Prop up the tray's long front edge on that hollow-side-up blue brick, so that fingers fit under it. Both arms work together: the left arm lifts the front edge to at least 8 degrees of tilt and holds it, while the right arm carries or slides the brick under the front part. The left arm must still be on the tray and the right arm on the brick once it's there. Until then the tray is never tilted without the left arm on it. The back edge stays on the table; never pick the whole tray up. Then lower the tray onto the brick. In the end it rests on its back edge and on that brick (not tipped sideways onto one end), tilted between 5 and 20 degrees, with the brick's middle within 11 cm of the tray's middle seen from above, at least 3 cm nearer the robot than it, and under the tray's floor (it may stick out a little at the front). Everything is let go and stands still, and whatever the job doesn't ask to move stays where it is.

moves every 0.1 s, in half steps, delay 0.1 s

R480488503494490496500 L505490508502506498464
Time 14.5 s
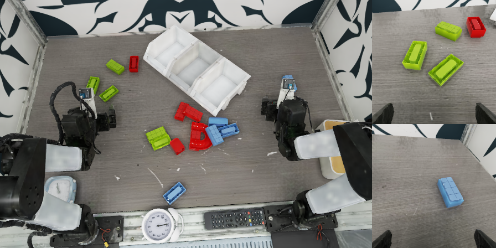C564 R579680365521541589598485484093 L424683354493548587600505505093

R462478504488478493500 L511480517504510498464
R426454505481458487493 L524464538508520497481
R393432511477442483492 L534446560512528495500
R370434498471428478491 L549436585518538493500
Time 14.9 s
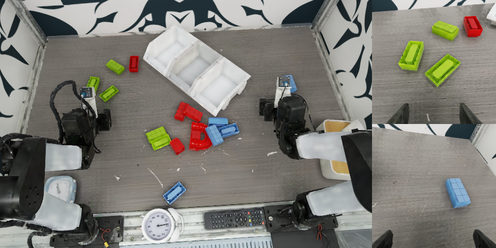C564 R573676365513546588598481495088 L426681356497548588600504501058

R365454479462422474495 L560442594519544491500
R367478453458416469494 L568458596515548491500
R368486440458412469500 L574460597517552491500
R370488426462410472494 L578460601519554491500
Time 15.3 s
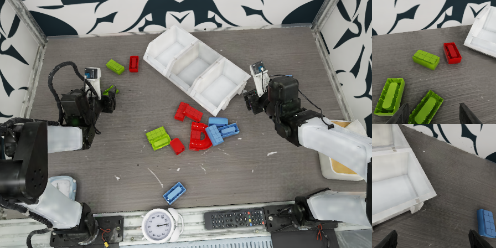C564 R552666365486557581590473535079 L433674371515541590599500484058

R373486418465408476495 L580462599521554489500
R378490406467408480493 L582464599521556489500
R382498396469406482495 L582466597523556489500
R389512383469406484494 L580468593523554491500
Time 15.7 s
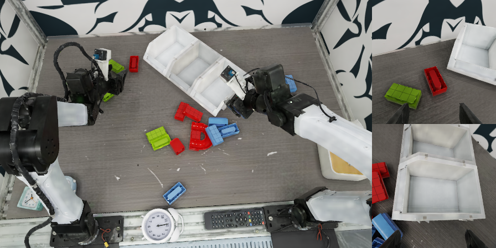C564 R532662354461570560562472573071 L441672388537533587593496463058

R394516373471404486500 L581474585523554491500
R402518366472404492500 L576480569520548493500
R409518362472404498500 L569486554516544493500
R419522353472404502500 L554488533512534495500
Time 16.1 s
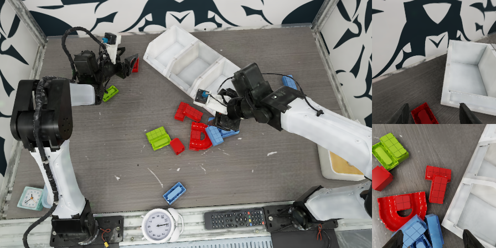C564 R515665337446579527520480596067 L450671404555523580583496444058

R426524347472404506500 L543488523510528497500
R436528340471404512500 L530488508506520498500
R442530338471404518500 L524490504504516498500
R456530345471412522500 L518492499504512500500
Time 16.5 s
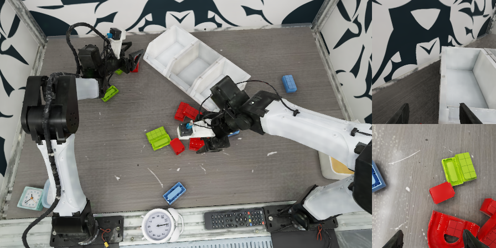C564 R504671315441580490474493596067 L454671408563519575577497436058

R465532350468418524500 L516492499504510500500
R482526377471438520500 L514494499504510500500
R492520403475452516500 L514494499504510500500
R500506438481470513500 L512494499504508500500
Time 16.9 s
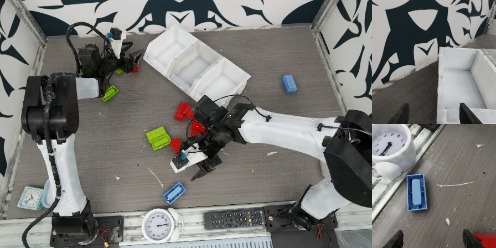C564 R498677297444573460441499581067 L455670408565518574576497435058

R501498460485482509500 L510496499
R504496470488490505500 L506498498
R506498472488492501500
R508500474488494499500
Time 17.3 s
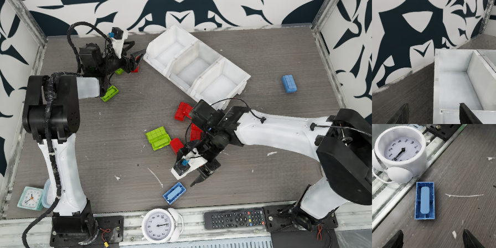C564 R497677294444569455435497576067 L456670408567517572574497432058

R508500474488494499500
R509502477488496497500 L498498502
R509502483490496497500 L498498502
R507502490494498498500
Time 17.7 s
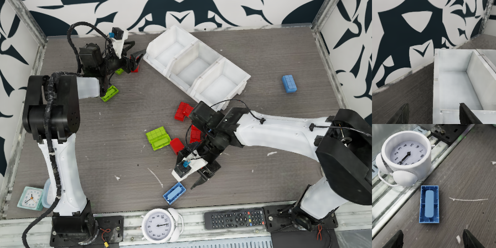C564 R498677291444567451434499575067 L456670408567517572573497432058

R504502494
R502500498
hold
hold
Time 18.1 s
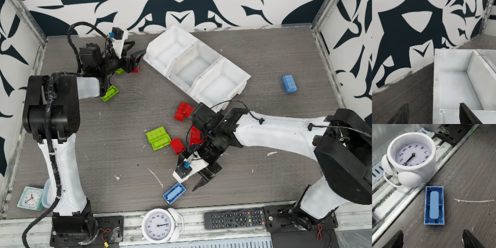C564 R498677290445567449433501574067 L456670408567517572573497432058

hold
R490508495 L507502508
R481516489 L515504517500500500500
R473534482500502500495 L530508528500502500500
R469548484500504500495 L540514533498504500500
R472552494502506500493 L544524535496502500492
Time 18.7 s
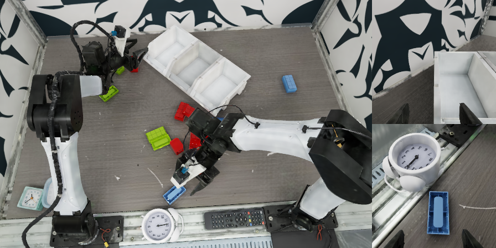C564 R497680286447566447431502573063 L459670411569516571572499431058

R472548504504508502495 L542534537492500499492
R475536512506508504493 L532536532492498499490
R479528515508506503495 L524534528490496499494
R485516515508506503500 L513528519492494499491
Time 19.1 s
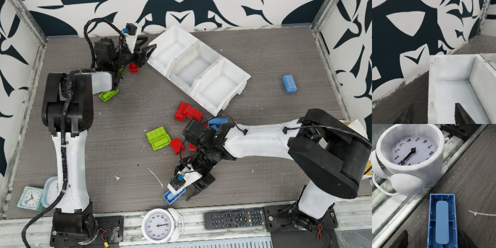C564 R495688284447566447432504573055 L466673417571515569570500429046

R487508515508504503500 L507520516492494499494
R491506515508506501500 L503514510492494499500
R493506514506504500500 L500510506492496499500
R493506512506504498500 L500508504494496500500
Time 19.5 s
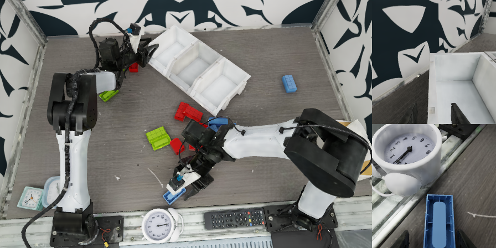C564 R494688284446565447432503573054 L468675419570516570571500429039

R493506512506504498500 L500508502494496498500
R495506512506504498500 L500508502494496498500
R495506510 L500508502494496498500
R498504506 L500508502
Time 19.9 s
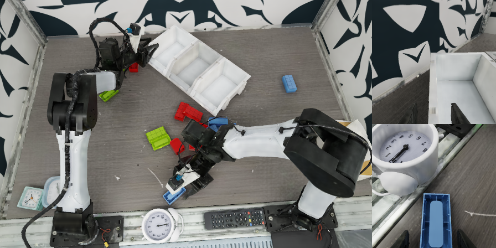C564 R493689285445566449433502574054 L468675419570516570571499430039

R498502504 L500508500
L500506500
hold
hold
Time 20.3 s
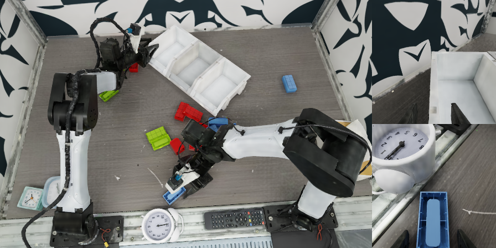C564 R493689286445567450433501575054 L468676419569517571572497431039

hold
hold
R500498500500500500460 L500500498500502502462
R500498500500500500460 L500500498500502500462
R500498500500500500466 L500500500500502500484
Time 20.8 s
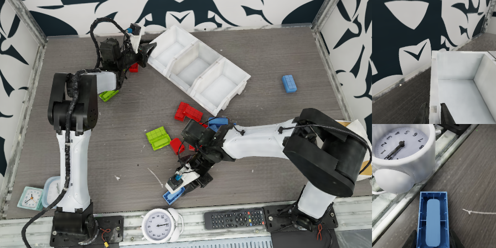C564 R493689286445567450433501575033 L468676419569517571572497431014

R500498500500500500470 L500500500500500500491
R500498500500500500470 L500500500500500500491
R500498500500500500470 L500500500500500500491
R500482500 L502496500498500504491
R500464500 L504492502496500506491
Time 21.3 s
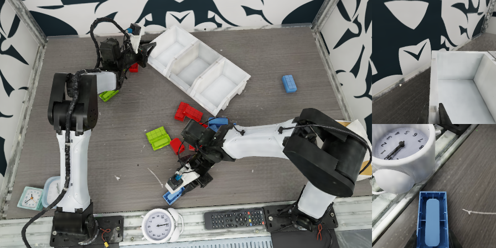C564 R493689286445567450433501575031 L468676419569517571572497431011

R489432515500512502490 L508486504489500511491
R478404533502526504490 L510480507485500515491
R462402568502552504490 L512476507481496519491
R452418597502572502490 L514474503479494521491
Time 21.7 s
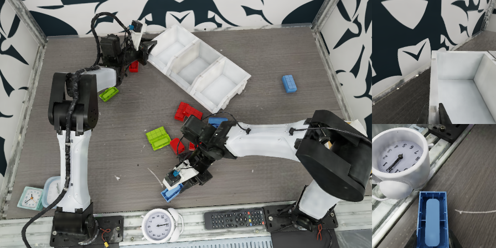C564 R491682288442567453438502579031 L469675421569522569571497430011

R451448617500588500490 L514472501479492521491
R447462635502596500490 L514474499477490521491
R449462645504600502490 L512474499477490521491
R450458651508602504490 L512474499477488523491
